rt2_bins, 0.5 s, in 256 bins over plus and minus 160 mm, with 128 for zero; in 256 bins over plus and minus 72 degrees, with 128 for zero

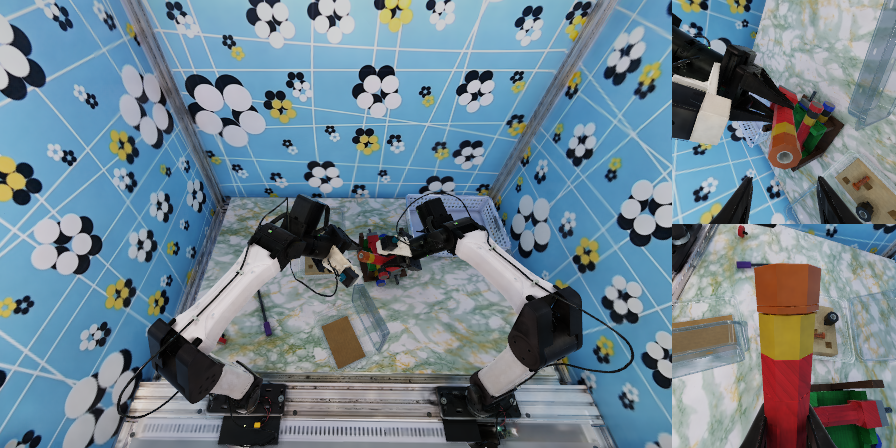R 309 -64 212, 4 75 -66, 97 13 20, 26. L 280 33 291, 24 -73 -64, -41 52 -75, 43. Camera -124 65 896, 64 1 -77, 1 -100 0

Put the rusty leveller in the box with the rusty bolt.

0 127 128 128 128 129 128 255 128 128 128 128 129 128 138
